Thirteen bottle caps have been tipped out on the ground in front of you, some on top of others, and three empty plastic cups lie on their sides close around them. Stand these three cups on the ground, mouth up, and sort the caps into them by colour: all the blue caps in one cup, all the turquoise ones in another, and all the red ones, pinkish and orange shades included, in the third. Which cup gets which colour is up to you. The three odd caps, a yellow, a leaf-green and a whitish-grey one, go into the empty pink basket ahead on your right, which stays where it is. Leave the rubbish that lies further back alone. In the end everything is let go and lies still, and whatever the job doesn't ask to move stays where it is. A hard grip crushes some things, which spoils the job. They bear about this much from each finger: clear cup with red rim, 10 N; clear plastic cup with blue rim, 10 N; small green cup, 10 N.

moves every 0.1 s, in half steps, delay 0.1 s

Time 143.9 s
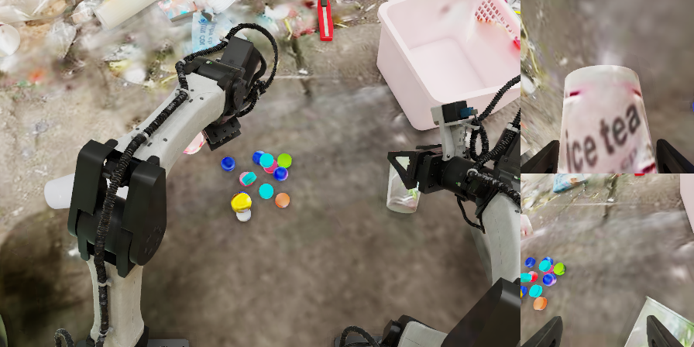C566 R562669338450555567587534537067 L472684361468589533544545422076

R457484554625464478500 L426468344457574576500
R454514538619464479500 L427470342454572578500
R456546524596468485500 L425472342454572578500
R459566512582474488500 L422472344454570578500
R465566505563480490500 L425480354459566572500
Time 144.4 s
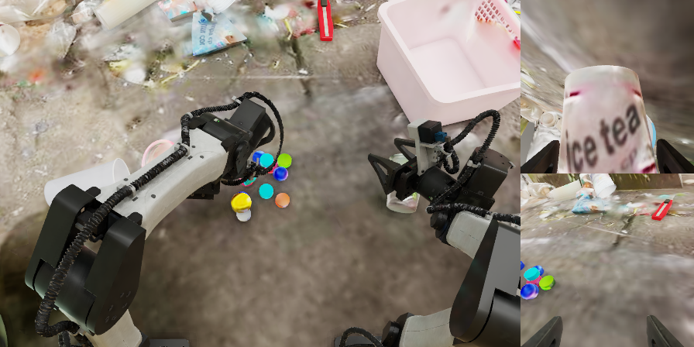C566 R557679344442530576581515556067 L463683333448578535488533407076

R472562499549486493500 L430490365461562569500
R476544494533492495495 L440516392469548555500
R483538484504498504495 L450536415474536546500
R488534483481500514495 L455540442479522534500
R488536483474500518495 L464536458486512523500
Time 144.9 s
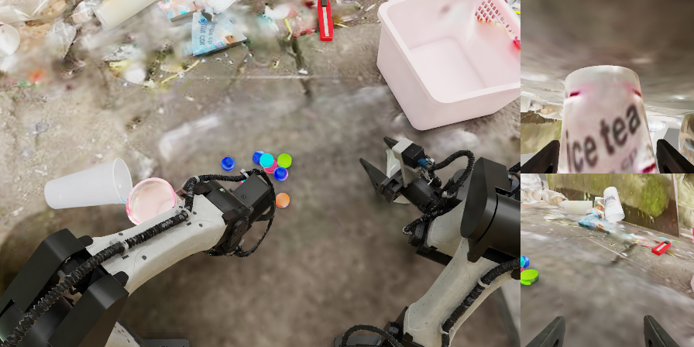C566 R555684346437510577576486563062 L455688312438567541452509413076

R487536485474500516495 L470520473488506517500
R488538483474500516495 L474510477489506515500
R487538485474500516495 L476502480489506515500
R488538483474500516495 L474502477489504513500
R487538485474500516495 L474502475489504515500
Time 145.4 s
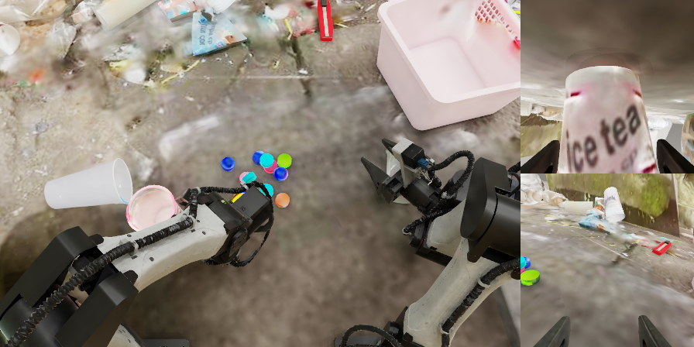C566 R555684346437510577576486563052 L455691311437565542450508414076

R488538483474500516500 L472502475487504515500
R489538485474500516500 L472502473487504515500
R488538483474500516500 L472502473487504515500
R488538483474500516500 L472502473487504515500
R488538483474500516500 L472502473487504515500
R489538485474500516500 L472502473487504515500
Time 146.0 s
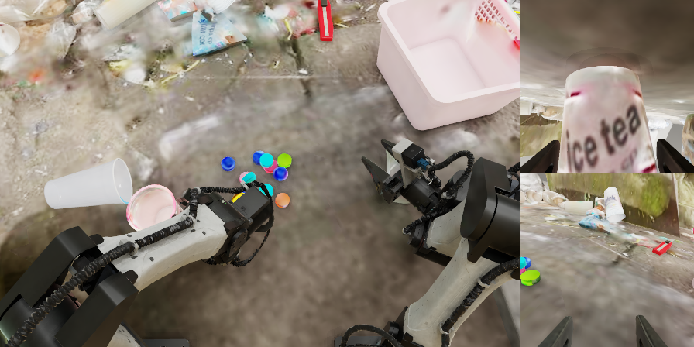C566 R555684346437510577576487563050 L454691311437565543450508414076

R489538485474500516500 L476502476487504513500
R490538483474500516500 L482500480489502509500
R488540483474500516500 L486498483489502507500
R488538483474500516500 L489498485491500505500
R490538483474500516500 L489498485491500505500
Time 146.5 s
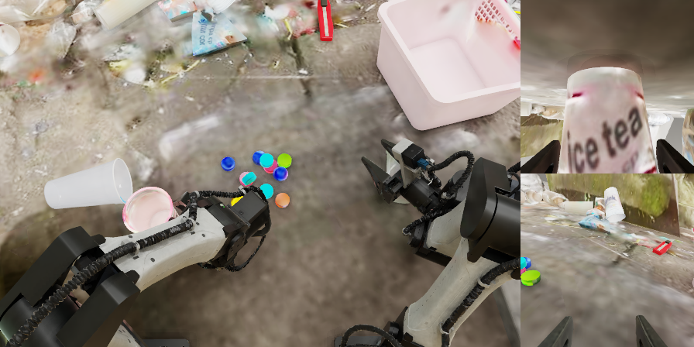C566 R554684346437510577576487563050 L452692310435563542448504415075

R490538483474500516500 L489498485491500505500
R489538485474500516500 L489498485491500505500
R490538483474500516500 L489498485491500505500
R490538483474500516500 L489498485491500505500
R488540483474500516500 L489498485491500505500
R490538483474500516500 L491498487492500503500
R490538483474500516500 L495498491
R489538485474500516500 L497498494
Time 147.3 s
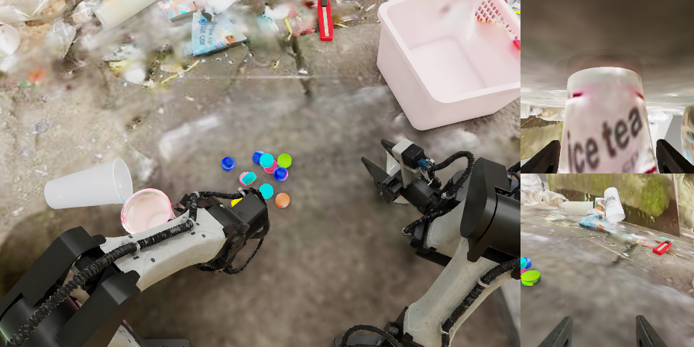C566 R554684346437510577576487563050 L451692309434563541448501414075

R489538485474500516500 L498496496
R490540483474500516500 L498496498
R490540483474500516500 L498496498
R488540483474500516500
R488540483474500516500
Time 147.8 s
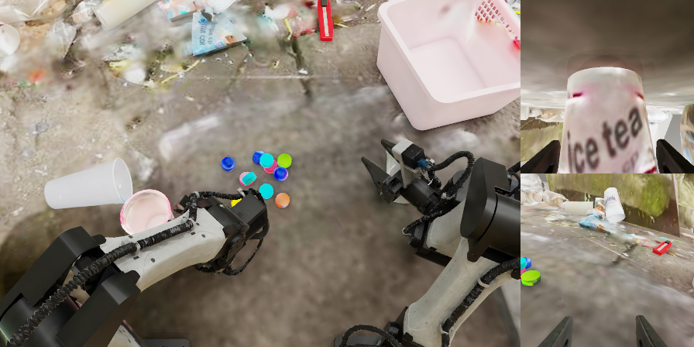C566 R554684346437510577576487563050 L451692308434563540448500414075

R490532481460506518500 L500496498500500500519
R494524477444510521500 L500496500500500500519
R499524472422524513500 L506468474498496502511
R505530468410538497500 L515440451493490505500
R517518473415546482500 L546402442494490501500
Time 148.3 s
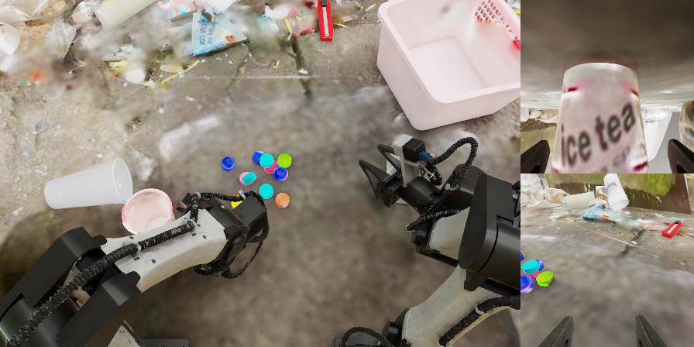C566 R552683343440526576580509560049 L452690305432563538447494415093

R528506477422546471500 L569376446496488496500
R544496484429548465500 L536372481494480475500
R554488483433548464500 L491378511487470463500
R556488477433548464510 L427406551486462453500
R561486476435548464510 L404432577489466449500
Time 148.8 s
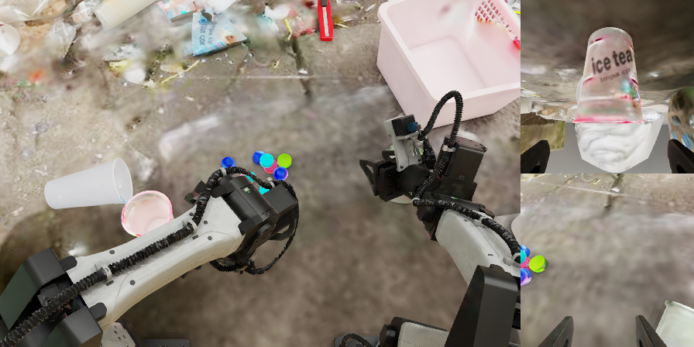C566 R554682341461562568591516537052 L460670304439573532455501411093

R561482474437548464511 L391466588489468447500
R561482474441548462506 L400486603495472443500
R561492472439548464509 L406504620503472442500
R559500469437550464506 L409520630507470442500
R557500469437550464509 L422552625509472447500
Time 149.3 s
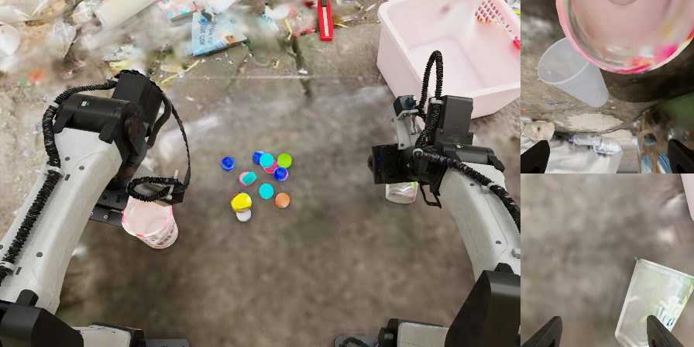C566 R560680339487590542599509511069 L433663317457590504490500400093

R553496473441548462506 L431572618513470451500
R548494476445544465508 L455580590516476459500
R544496480449540465505 L471578576517478467500
R539496488459534468506 L484562559518486480500
R533494493467528471500 L490556545515492489500
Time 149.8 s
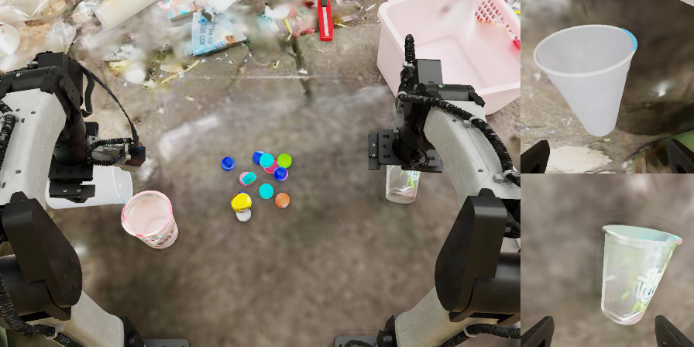C566 R564684337507600506599494488081 L419677328480598494511496401093

R530498499478520478508 L495542534511496493500
R528502503490512481507 L495528530511496495500
R526498502496508484500 L495516532511496495500
R524492504499506486500 L493514529510496497500
R522488504501504486500 L493514529510496497500
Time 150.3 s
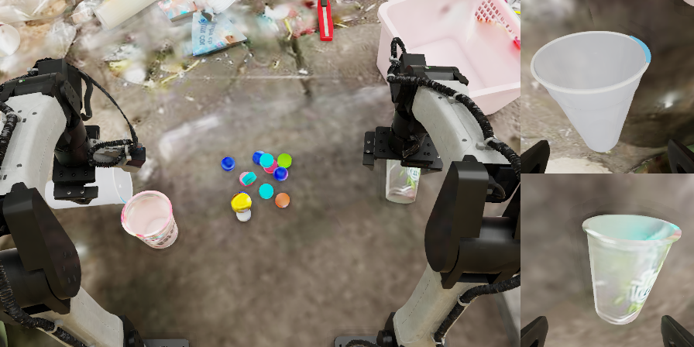C566 R566687337513599492597486481090 L419681329482598494513496401093

R522486506503502488500 L493514529510496497500
R522486506503502488500 L493514529510496497500
R522486506503502488500 L493514529510496497500
R522486506503502488500 L493514529510496497500
R522486506503502488500 L494512526508498497500
R522486506503502488500 L498506520508498499500
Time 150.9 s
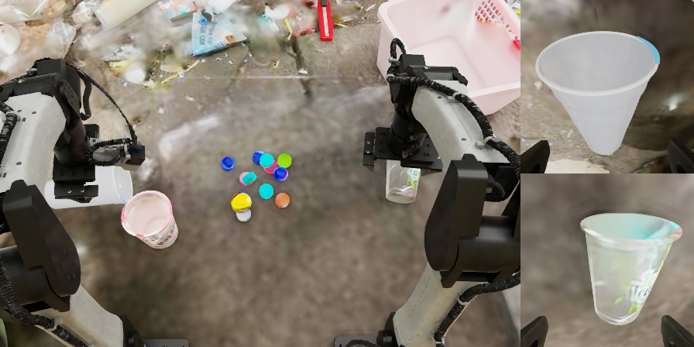C566 R566687337514599492597485481090 L419683330484599496514498401093

R518486506503502488500 L499500514506500499500
R513486507503502492500 L501498508
R510488505 L501498506
R506492505 L499498506
R504494502 L500498504
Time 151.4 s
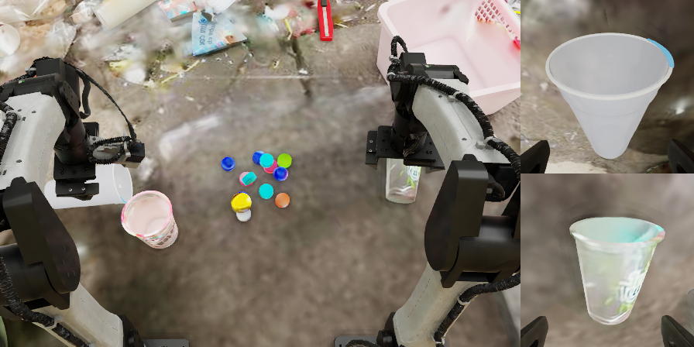C566 R568686337517598492596481480090 L419683332484599497514499401093

R504494502 L500498504
R504494502 L500498504
R504494502 L500498504
R502496502 L500498504
R502496502
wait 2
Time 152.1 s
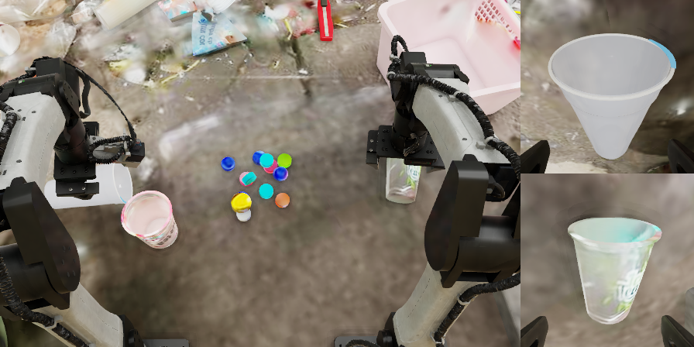C566 R568686338518598492596481480090 L419683332484599498514500401093

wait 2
R509518507503502492500 L497520508504500502500
R519536514504502484500 L493542513508500503500
R523554512504502480495 L493560507
R524570506500502480495 L493564505
R518572500496502482500 L493560505502500500500
R516564502498502482500 L491556505
